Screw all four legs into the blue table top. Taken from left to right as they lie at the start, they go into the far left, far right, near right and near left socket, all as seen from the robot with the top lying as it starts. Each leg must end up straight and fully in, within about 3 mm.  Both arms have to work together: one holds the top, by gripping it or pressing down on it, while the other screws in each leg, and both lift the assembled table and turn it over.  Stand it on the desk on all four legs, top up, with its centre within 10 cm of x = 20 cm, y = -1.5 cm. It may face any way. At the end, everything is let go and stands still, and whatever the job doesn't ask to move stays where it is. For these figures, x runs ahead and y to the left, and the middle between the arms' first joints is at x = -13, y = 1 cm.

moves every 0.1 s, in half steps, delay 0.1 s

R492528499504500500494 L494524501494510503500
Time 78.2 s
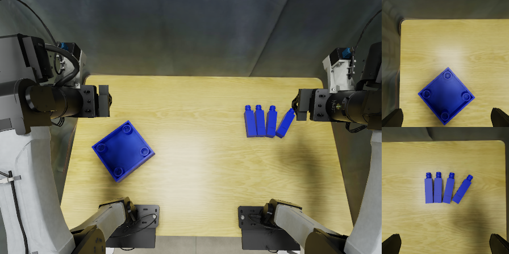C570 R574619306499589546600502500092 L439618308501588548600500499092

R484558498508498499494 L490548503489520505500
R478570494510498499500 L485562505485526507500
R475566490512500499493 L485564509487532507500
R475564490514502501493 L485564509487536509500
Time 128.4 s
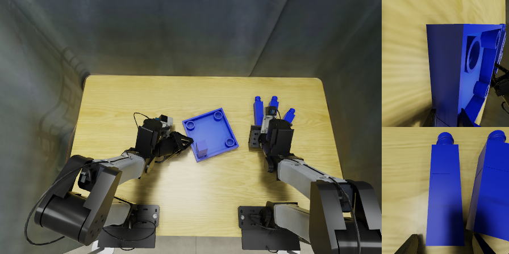C570 R564692318503571570600499497056 L500689301574558532555419520023

R505482549 L489522489493498507500
R504482539 L489522489493498509500
R505482531 L491522489493498509500
R505482529 L491522491495498508500
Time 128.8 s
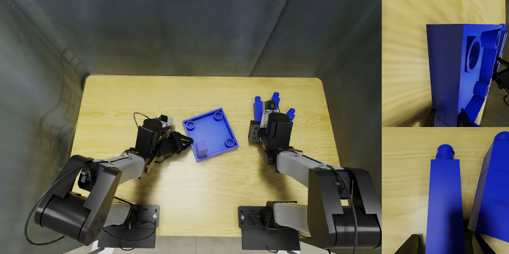C570 R565692323503571570600499497056 L500689301574558532555419520023

R505482527 L491522491495496508500
R504482524 L489522489493496509500
R504482522504500498460 L489526487491498509500
R504482522506500499460 L489522489493498507500
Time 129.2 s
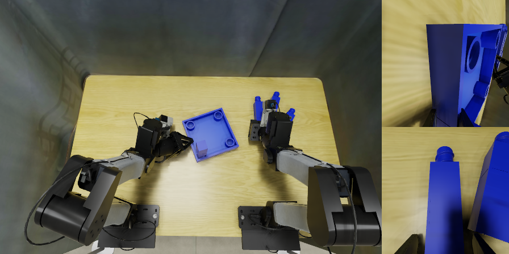C570 R565692323503571570600499497045 L500689301574558532555419520023

R504482522506500499467 L489522489493498507500
R504482522504500498472 L491522489493498507500
R504482522504500498472 L491522489493498509500
R504482522506500499472 L489522489493496509500
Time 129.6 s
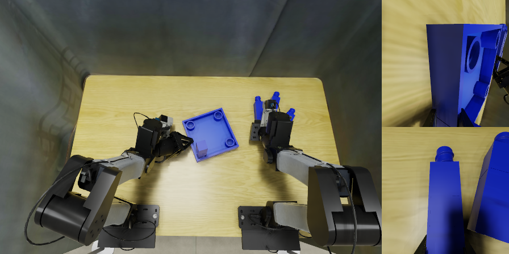C570 R565692323503571570600499497029 L500689301574558532555419520023

R496446522495508508490 L491522491495496508500
R490410519486518517490 L491522489493498507500
R474394520486526525490 L489524489493498509500
R461390530493530527490 L489524489493498509500
R451398533493534529490 L491522489493498507500
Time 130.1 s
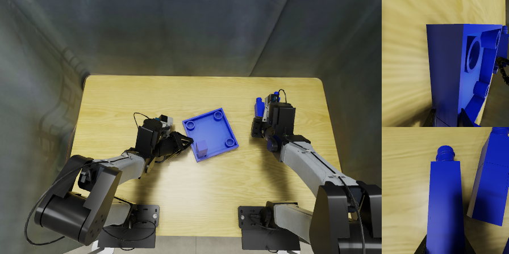C570 R563685321501583556599505490029 L500689301574558532555419520023

R449408527489536531490 L491522489493498507500
R447410525489538531490 L489522489493496507500
R446418523487540531490 L489522489493498509500
R442426519483538533490 L489524489493498509500
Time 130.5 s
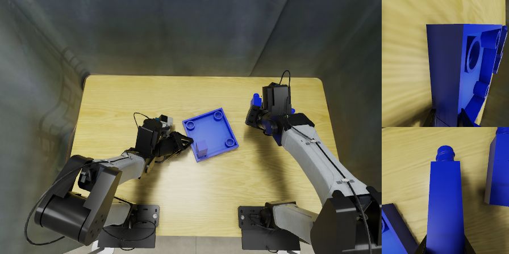C570 R555674321498589545595516473029 L500689301574558532555419520023

R438430516481538534490 L491522489495498508500
R436430516481536534490 L491522489493496507500
R432430514481536534490 L489524489493496509500
R433432512481536534490 L489524489493496509500
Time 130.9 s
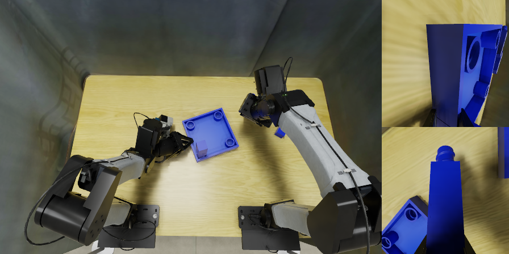C570 R547666321492595531586522454029 L500689301574558532555419520023

R431434511479536534490 L489522489493498507500
R429440509478536536490 L489522489493498509500
R427446507476534536490 L491522489493498507500
R427452503474534536490 L491522491495498508500
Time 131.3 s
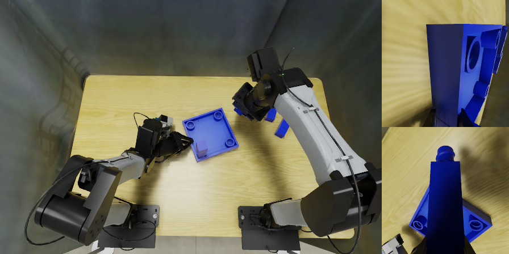C570 R538658320481596519573527437029 L500689301574558532555419520023

R425456503474534536490 L489522489493496507500
R424462501474532536490 L489524489493496509500
R422466499472532536490 L489524489493498509500
R422470497470532535490 L489522489493498509500
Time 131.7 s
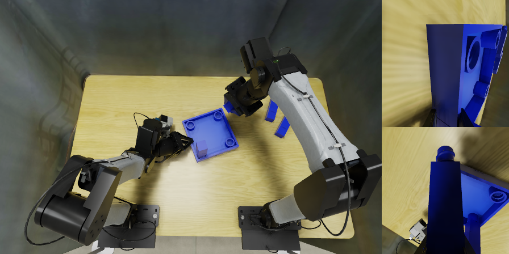C570 R528654320468594509557527422029 L500689301574558532555419520023

R422474495468532535490 L491522489493498507500
R422478493468532535490 L491522489495498508500
R420480492466532535490 L489522489493498509500
R420480494466532535490 L489524489493496509500
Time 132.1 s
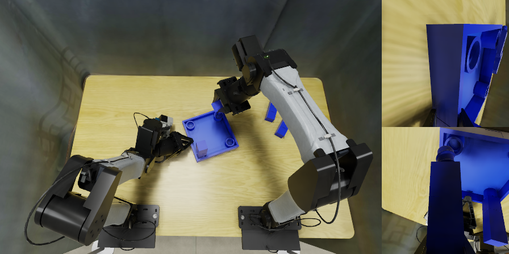C570 R518653319454589500540521411029 L500689301574558532555419520023

R420480494466532535490 L491522491495498508500
R422482493466532535490 L489522489493498507500
R427488489467528533490 L489524489493496509500
R443498483467522525490 L491522489493498509500
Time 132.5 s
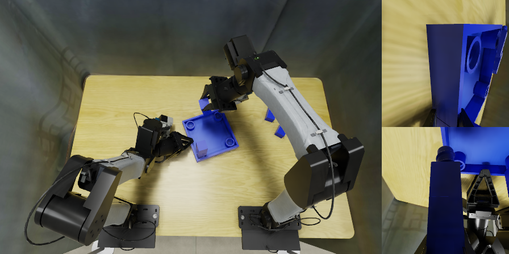C570 R507652320440580498523515404029 L500689301574558532555419520023

R462510480472516517490 L489522489493498507500
R473518483479510510490 L489522489495496508500
R481522486483506506490 L491522489493498507500
R483514488487504505490 L489524487493498509500
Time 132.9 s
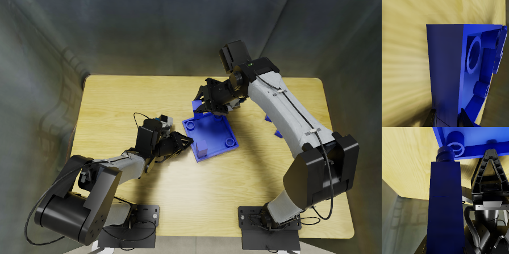C570 R502654318433574496514507401029 L500689301574558532555419520023

R487514491492502503490 L489524489493498509500
R489516491492500503490 L489522489493498507500
R489518489494498501490 L491522489493498507500
R489520491494498501490 L491522489493498507500
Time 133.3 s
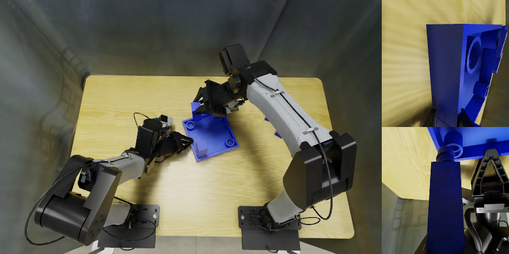C570 R502656318432573496512505401029 L500689301574558532555419520023

R491518491494498501490 L489524489493496509500
R491512491494498501490 L489522489493498509500
R491506491 L491522489493498507500
R491504493 L491522491495498508500
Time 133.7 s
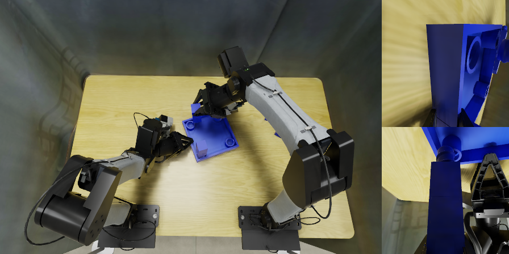C570 R502658318432573495512504401029 L500689301574558532555419520023

R491504493 L489522489493498507500
R491504493 L489524489493496509500
R491504493 L491522489493498509500
R491504493 L489522489493498507500
R493502493 L491522489495498508500
R494500495 L491522489493498509500
L489524489493496509500
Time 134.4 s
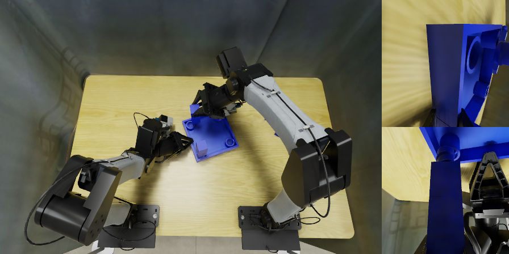C570 R501658317432573494513503401029 L500689301574558532555419520023

L491522489495496508500
L489522489493498507500
L489526487491498509500
L489524489493498509500
L491522489493498507500
R490504497498500502490 L491522489493498507500
R480506496496498504490 L489522489493496509500
R482506494 L489522489493496509500
R486510497 L489522489495498508500
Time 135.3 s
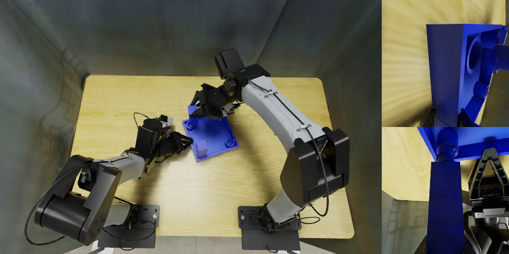C570 R499659316431572492514501401029 L500689301574558532555419520023

R488508501498500502490 L491522489493498507500
R492508499 L489524489493498509500
R496512498 L489522489493496509500
R500512500 L491522491495496508500
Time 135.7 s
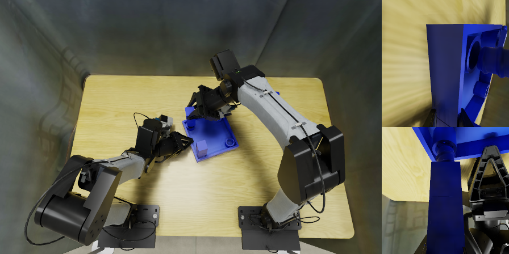C570 R497661316431571490514500401029 L500689301574558532555419520023

R500516500 L491522489493498507500
R500518500 L489524489493498509500
R500512500 L489524489493498509500
R500508500 L489522489493496507500
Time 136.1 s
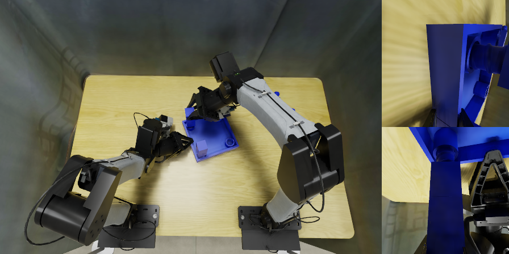C570 R497663316430571490514500401029 L500689301574558532555419520023

L491522489493498507500
L489522489493498509500
L489522489493496507500
L491522489495498508500
L489524489493498509500
L489524489493496509500
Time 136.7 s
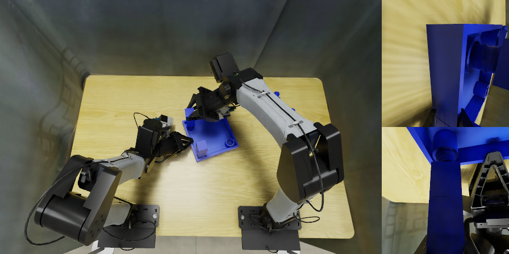C570 R496663316430571490514500401029 L500689301574558532555419520023

L491522489493498507500
L489522489493498507500
L489522489493498509500
L491522489493498507500
L491522489495498508500
R502506500 L489522489493498507500
R502512500 L489524489493498509500
R502518500 L491522489493498509500
R502518498 L491522489493498507500
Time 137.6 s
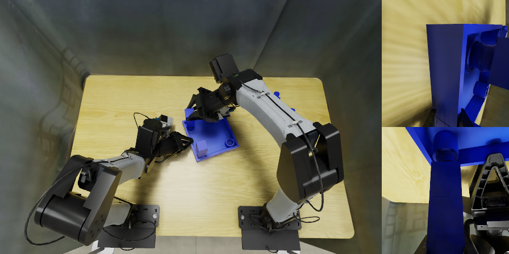C570 R496664316430571490514500401029 L500689301574558532555419520023

R504518498 L491522491495496508500
R504518498 L489522489493496509500
R504512500 L489524487493498509500
R504510498 L491522489493498507500
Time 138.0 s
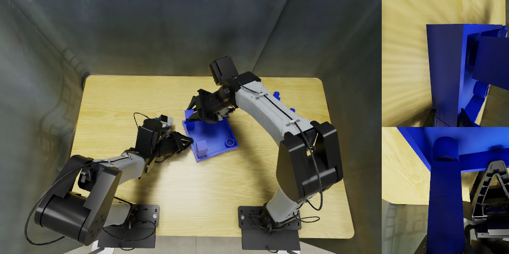C570 R496666316430571490514501401029 L500689301574558532555419520023

R504506498498500498540 L491522489493498507500
R504502498498500498540 L489522489493498509500
R504502500504494484536 L489522489493496507500
R506498501509490469508 L491522491495498508500
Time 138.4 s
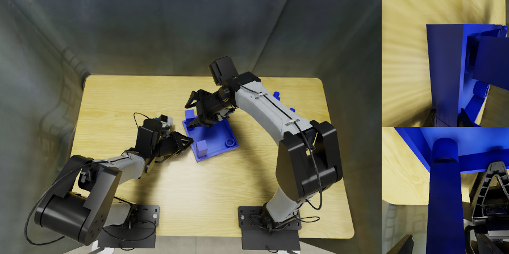C570 R497667316430571489514499401069 L500689301574558532555419520023

R503494510518486460500 L489524489493498509500
R502484524528484457500 L489524489493498509500
R505486529529482453500 L491522491495496508500
R509490527527482450500 L491522491493496507500
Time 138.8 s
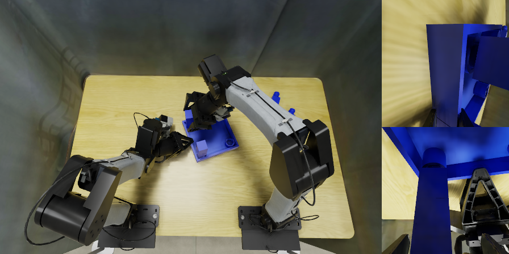C570 R496667313446583485521496402074 L500689301574558532555419520023

R511492529529482451500 L489524487493498509500
R515490530529482451500 L489524487493498509500
R515488530529484451500 L489522489493496507500
R515488530529484451500 L489522489493496507500
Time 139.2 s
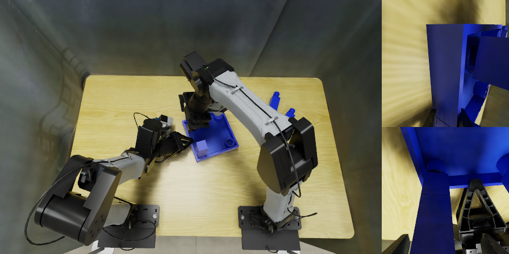C570 R496667313469594487530497405074 L500689301574558532555419520023

R515488530529482449500 L489524489493498509500
R515486530529482449500 L489524489493498509500
R515486532526488464500 L491522489495498508500
R515484530520494480500 L491522489493496507500
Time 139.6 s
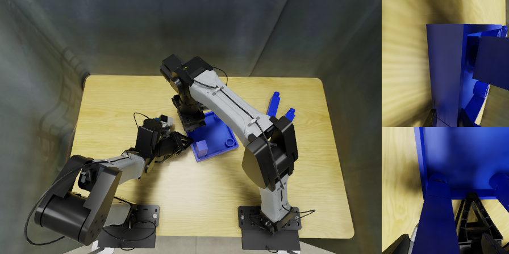C570 R497668313494600493538496408074 L500689301574558532555419520023

R515482528515498489500 L489524489493498509500
R512482523513498493500 L489524489493496509500
R508482521511498495500 L491522489495498508500
R508482519509498495500 L489522489493498507500
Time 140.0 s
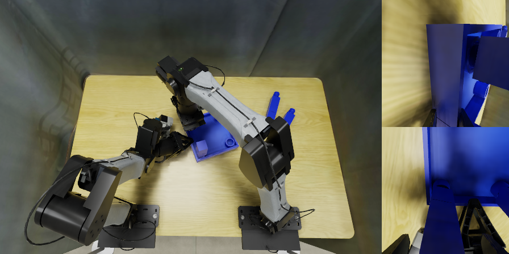C570 R498668314499600497539497408074 L500689301574558532555419520023

R506482519508498497500 L489524489493496509500
R506484519508498497500 L489522489493498509500
R506484519508498497500 L489522489493496507500
R506484519508498497500 L491522491495498508500
R506484519508498497500 L489522489493498509500
R506484519508498497500 L489524489493496509500
R506484517508498497500 L491522491495498508500
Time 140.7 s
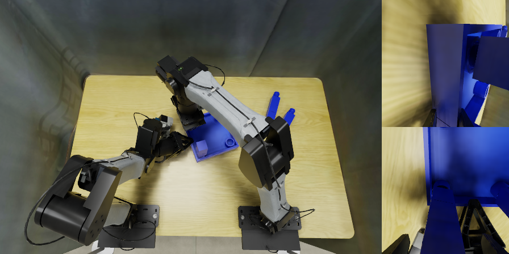C570 R498668315500600497539497408074 L500689301574558532555419520023

R505488515508498497500 L489522489493498507500
R505492509 L489524489493498509500
R503494506 L491522489493498509500
R503494506 L491522489495498508500
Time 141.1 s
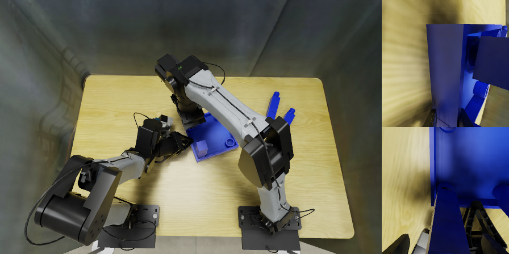C570 R498667316501600499540499408074 L500689301574558532555419520023

R501494506 L491522491495498508500
R501494506 L489524489493496509500
R502494504 L489524487493496509500
R501494506 L489522489493498507500
R501494506 L489524489493498509500
R501494506 L491522489493498509500
R502494504 L491522489493496507500
R501494506 L491522489495498508500
R505496507502488498500 L489522489493496509500
R507500507500476496500 L489524487493496509500
R506500505498434496500 L491522491493498507500
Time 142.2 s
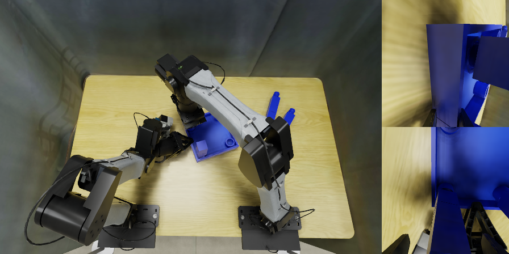C570 R498667316502600500542499409074 L500689301574558532555419520023

R504500504498394498500 L489524489493498509500
R504498504498366500500 L491522489493498507500
R502498504496350500500 L491522489495498508500
R504498502496344498500 L489522489493498509500
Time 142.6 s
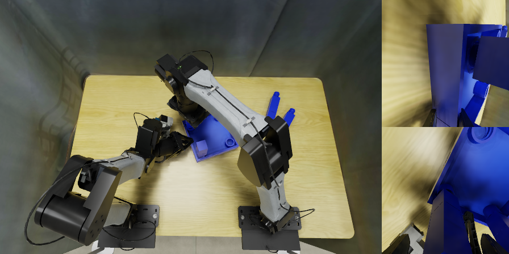C570 R498667316503600499579497439074 L500689301574558532555419520023

R502498504496340500500 L489524489493496509500
R502498504496338500500 L491522491495496508500
R502498502496338500500 L489522489493498507500
R502498502496336500500 L489526487493498509500
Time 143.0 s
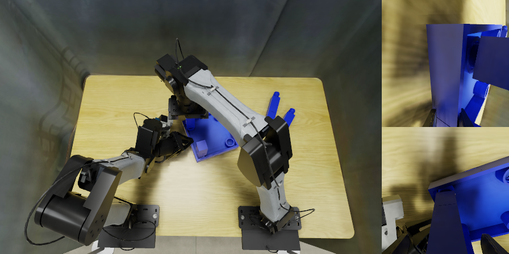C570 R498667316503600499599497511074 L500689301574558532555419520023

R502496502496336500500 L489524489493498509500
R502498500494336499500 L489522489493498507500
R502498500494336499500 L491522491495498508500
R500498502494338499500 L491522489493498507500
